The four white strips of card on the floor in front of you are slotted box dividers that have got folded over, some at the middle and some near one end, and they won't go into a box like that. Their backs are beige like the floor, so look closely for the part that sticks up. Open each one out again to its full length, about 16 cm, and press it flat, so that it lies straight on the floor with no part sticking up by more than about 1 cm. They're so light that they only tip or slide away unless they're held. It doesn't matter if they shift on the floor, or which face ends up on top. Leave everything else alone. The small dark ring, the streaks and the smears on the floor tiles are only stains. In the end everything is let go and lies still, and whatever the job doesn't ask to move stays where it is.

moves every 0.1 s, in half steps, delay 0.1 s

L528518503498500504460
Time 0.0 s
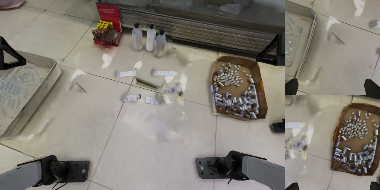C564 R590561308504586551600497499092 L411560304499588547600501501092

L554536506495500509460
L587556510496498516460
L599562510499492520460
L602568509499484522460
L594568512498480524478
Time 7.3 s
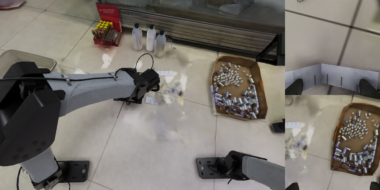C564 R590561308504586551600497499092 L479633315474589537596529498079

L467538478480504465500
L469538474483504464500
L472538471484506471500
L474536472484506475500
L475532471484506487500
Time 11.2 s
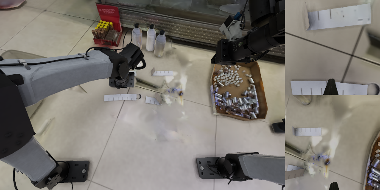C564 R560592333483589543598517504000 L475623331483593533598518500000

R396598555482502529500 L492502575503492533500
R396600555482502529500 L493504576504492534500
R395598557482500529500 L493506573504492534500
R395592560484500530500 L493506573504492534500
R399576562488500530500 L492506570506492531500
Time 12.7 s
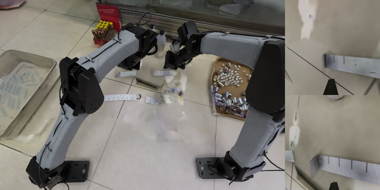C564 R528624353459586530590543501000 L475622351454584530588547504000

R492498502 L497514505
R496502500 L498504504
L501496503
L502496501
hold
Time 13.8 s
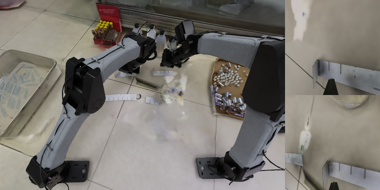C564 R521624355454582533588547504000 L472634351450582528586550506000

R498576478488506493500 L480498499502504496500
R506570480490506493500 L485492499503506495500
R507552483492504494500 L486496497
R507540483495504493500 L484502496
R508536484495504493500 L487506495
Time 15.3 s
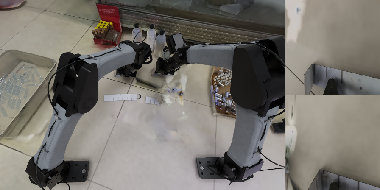C564 R519636353456584532589546502000 L469636351452582532587549506000

R510514490496502495500 L498510492
R510514490496502495500 L499510493
R510514490496502495500 L499510493
R510514490496502495500 L499508493
R510514490496502495500 L501508494
R510514490496502495500 L501508494
R508514489496502495500 L501508494
R508514489496502495500 L501508494
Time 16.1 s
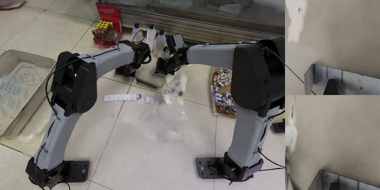C564 R519636353456584532589546502000 L468636351452582532587549506000

R508512493 L501508494
R508512493 L501508494
R506512492 L501508494
R508510493 L501508494
R507510495 L502508496
R506510494 L501508494
R506510494 L502508496
R507510495 L502508496
R506510494 L502508496
R506510494 L502508496
R506510494 L502508496
R498508495498500492540 L494506494497500496540
R489504494497500489540 L485504494498500492540
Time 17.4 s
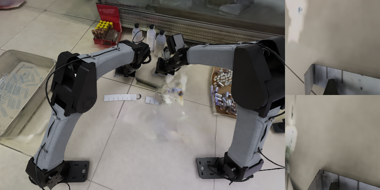C564 R517634353455583532588547503027 L466634351450581532586550507027

R488508496497502480538 L488508493498500483540
R492518498494504477515 L498518495498504478524
R489520503496504473507 L497522494496504473515
R485522508499504472500 L499526493495504470505
R485524508500504470500 L499528493497504467500
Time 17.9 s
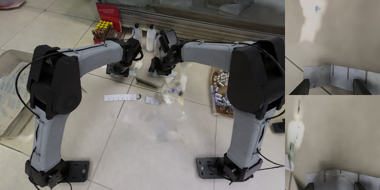C564 R515634352467589531594534501052 L461633351461586533592539508062

R486528506499502468500 L497530494497504464500
R487530507500500466500 L498532492497504464500
R487532507500500466500 L499534493496504466500
R489532508500500466500 L502536492496504469500
R489534508500500466500 L502536492496504469500
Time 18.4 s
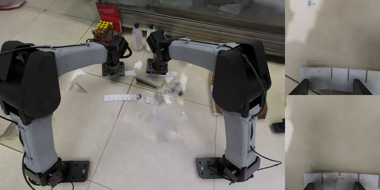C564 R514635352492594532600509501053 L460635351486592535599512509062

R489532508499500472500 L502536492496504473500
R491530509501502478500 L503534490495504479500
R491528509499502488500 L503530490496504491500
R490530506 L503530490493502496500
R491532504 L502532492493502501500
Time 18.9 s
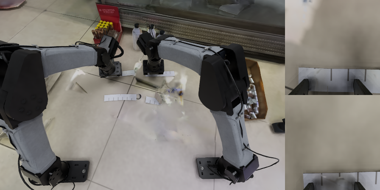C564 R514636352506594532600493501053 L460636351499593537600498508062

R491532504 L502532492493502501500
R491532504 L502532492493502501500
R491532504 L502532492493502501500
R489518508498500504500 L503518495497502501500
R488504510502500505500 L505504498500502500500
R484480514507500508500 L507480504505502498500
R483456518510500510500 L509456509511502497500
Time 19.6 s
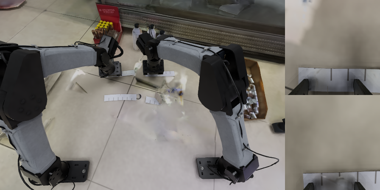C564 R514636352507594532600493501053 L459635351500593537600497508062

R482440520514500512500 L510438512514502496500
R479422523518500514500 L509422516519500494500
R481424524518500514500 L512422520520500497500
R479426523518498514500 L513426523520502497500
R477426522517498516500 L515434524519502499500
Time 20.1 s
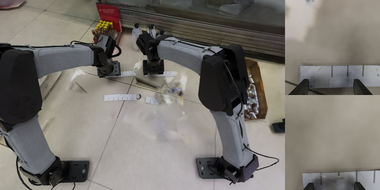C564 R514635351507594533600492500053 L459633350502593538600495508062

R476426523517498516500 L514442521516502500500
R475426525517498516500 L514442521516500500500
R474426527517498516500 L514442521516500500500
R475434525515498515500 L514446521516500500500
R478450520511498513500 L513458518513502500500
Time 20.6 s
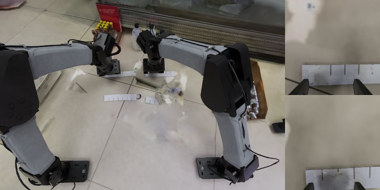C564 R513630353505593536600495500053 L459629351503591540599493508062

R484470514507498508500 L508474515509500500500
R491490504 L508486511506500501500
R495500502 L505492507
R497504501 L506494506
L503496504
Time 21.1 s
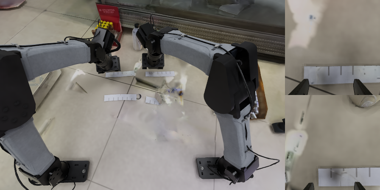C564 R511626354501592539600499500053 L460626352503590543599493508062

L503498504
R500504500
R500504500
R500504500
R500504500
R500504500
R501506498
R501506498
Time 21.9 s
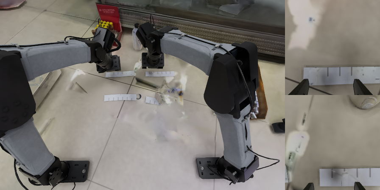C564 R511625355501592540600499500053 L460626353503590544599493507062

R501506498
R498494470499504488460 L485484494500498500529
R494484443500506479460 L469466490500496500529
R491468407503510465468 L442444481500492500514
R491450386508514459486 L421434474500490500500
R496442380515520456500 L402438468497488501500
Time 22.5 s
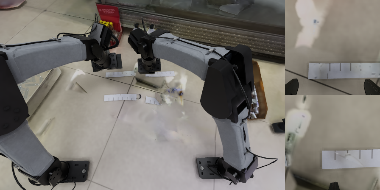C564 R506622337518592536598480503000 L454614352502588548599492511091

R501446383518524453500 L396454458493488501500
R506460396521524457500 L406474452490490502500
R502466412524524463500 L416484453488492501500
R501482439522522471500 L436496459488496501500
R501498460519520476500 L451502465489498499500
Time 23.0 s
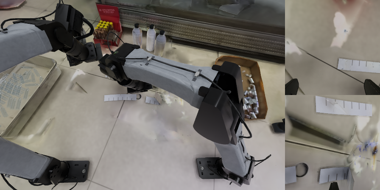C564 R504614315542582539590456496000 L438602347497587549598493518091

R506512485515516485500 L470516471488500498500
R511514501512512490500 L482526474488500498500
R513510509508510493500 L487532477488502498500
R514510508506506492500 L489532478488502498500
R512510507504506493500 L489532478488500498500
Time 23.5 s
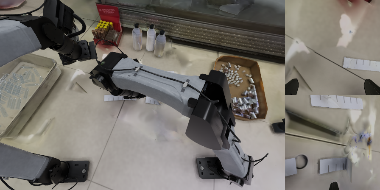C564 R503614312546579540588454490000 L436600347497587549598493518091

R512510507504504493500 L489532478488500498500
R512512504502504492500 L492526482489500499500
R509508505501502494500 L497516489494500499500
R507506504 L498508495
R504500502 L499506497
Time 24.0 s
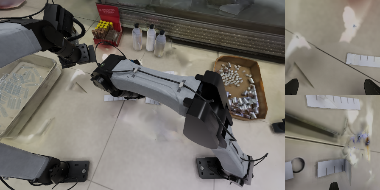C564 R504615312550577541586451488000 L435604344498589545598493519091

hold
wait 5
R511524492
R522550484500502500500
R534570482
R535566485
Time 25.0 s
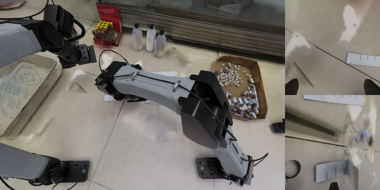C564 R508628310552576539584448488000 L435604344498589545598493519091

R529544493502502505500
R523530494502502505500
R515514497503500506500
R511506497503498506500
R506504497
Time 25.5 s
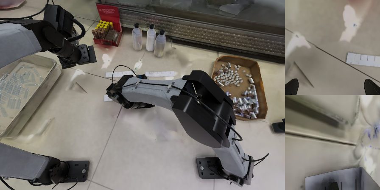C564 R512636310552576540585449486000 L435604344498589545598493519091

R506510497
R505508496
R506508494
R506508494
R506508494
R506508494
R504508493
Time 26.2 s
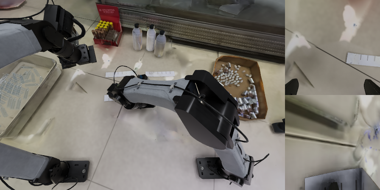C564 R512636310551575542586450485000 L435604344498589545598493519091

R504508493
R504508493
R504508493
R504508493
R504508493
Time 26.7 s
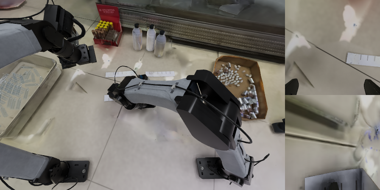C564 R512636310550576542586451486000 L435604344498589545598493519091

R504508493
R504508493
R511506492495502502540
R520504492496502503540
R517506493496502512540
R509514491496502516540
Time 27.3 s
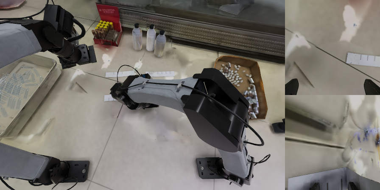C564 R517633310551574543585450486047 L435604344498589545598493519091

R512516490496502520533
R506524489495502522513
R510530485493500526500
R516528483492500528500
R514526482490500519500
